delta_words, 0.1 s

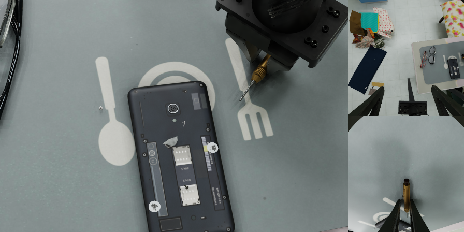R 135 666 387, -1 100 -2, 82 -1 -57, 20. L -320 374 260, -3 88 47, 100 -1 7, 92. Camera 682, 6 90 44, 100 -7 0

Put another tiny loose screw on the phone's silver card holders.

R right 2 down 8 near 2 tipnear 1 tipright 1 close 7 L right 0 tipaway 0
